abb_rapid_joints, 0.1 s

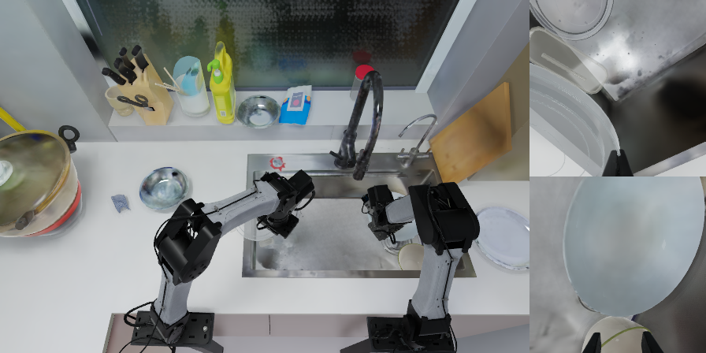R joints 7 122 48 -4 27 -26, 343 -345 126, 25 -42 -87, 42 -76 49, 32. L joints -46 114 87 -61 -2 -11, 265 39 276, 4 1 -100, -59 -81 -3, 2. Camera -104 49 1167, 52 3 -85, 3 -100 -2
T_ROB_R: MoveAbsJ [6.8,121.7,48.2,-3.7,26.5,-25.8], vmax, fine, tool0;
T_ROB_R: g_MoveTo 31.5;
T_ROB_L: MoveAbsJ [-46.4,114.0,86.6,-61.3,-1.7,-10.6], vmax, fine, tool0;
T_ROB_L: g_MoveTo 1.7;

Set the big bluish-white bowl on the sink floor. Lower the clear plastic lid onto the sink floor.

T_ROB_R: MoveAbsJ [2.2,113.3,44.7,-5.4,25.8,-31.0], vmax, fine, tool0;
T_ROB_R: g_MoveTo 32.2;
T_ROB_L: MoveAbsJ [-50.8,119.1,92.2,-62.0,-4.6,-19.9], vmax, fine, tool0;
T_ROB_L: g_MoveTo 0.0;
